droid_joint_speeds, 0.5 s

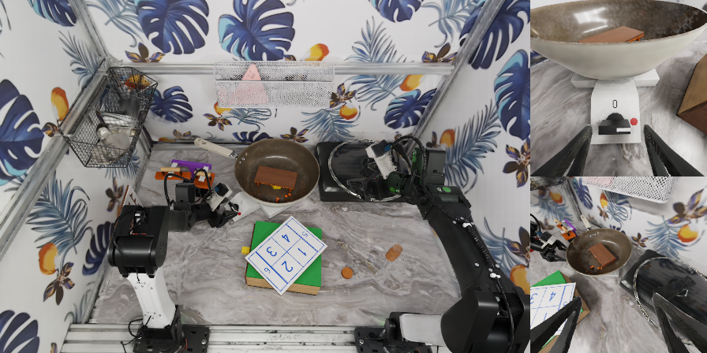R joints -2 77 70 -31 -36 -25, 382 -227 283, 66 56 -50, 64 -77 0, 93. L joints 3 109 49 16 46 35, 412 176 56, 48 -73 -49, -84 -55 1, 65. Camera -122 54 902, 62 0 -78, 0 -100 1

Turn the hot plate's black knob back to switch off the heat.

[0.00, 0.00, 0.00, 0.00, 0.00, 0.00, 0.00, -0.02, 0.04, 0.02, 0.00, 0.00, -0.01, 0.32]
